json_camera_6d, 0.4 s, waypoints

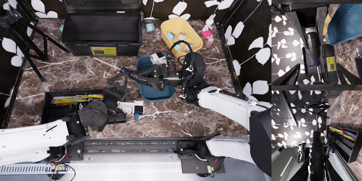R 21 -44 555, -100 1 5, 5 42 91, 35. L -44 -31 552, 44 -76 48, -13 48 87, 93. Camera 700, 3 -38 -93
{"right": {"position": [0.021, -0.044, 0.555], "rotation": [0.008, -0.909, 0.416, 0.047, 0.416, 0.908], "gripper": 0.035}, "left": {"position": [-0.044, -0.031, 0.552], "rotation": [0.888, 0.445, -0.114, -0.127, 0.475, 0.871], "gripper": 0.093}}

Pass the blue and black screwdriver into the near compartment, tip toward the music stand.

{"right": {"position": [0.005, -0.054, 0.525], "rotation": [-0.006, -0.926, 0.378, -0.035, 0.378, 0.925], "gripper": 0.000}, "left": {"position": [-0.036, -0.060, 0.526], "rotation": [0.887, 0.437, -0.148, -0.031, 0.377, 0.926], "gripper": 0.094}}
